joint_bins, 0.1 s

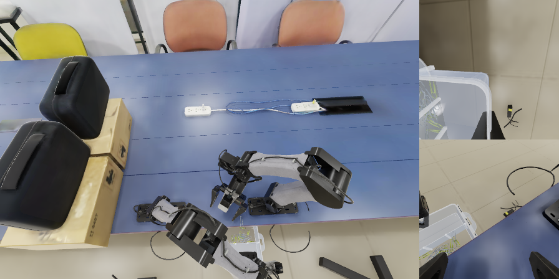R joints 53 71 28 -46 -56 -93, -24 -20 69, -67 50 -55, 58 82 4, 92. L joints -126 127 80 -41 -12 -35, -198 -109 -61, 17 -13 -98, -98 1 -18, 2. Camera -182 19 835, 54 0 -84, -5 -100 -3

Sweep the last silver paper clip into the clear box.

133 140 128 136 124 120 255 128 128 128 128 128 128 0
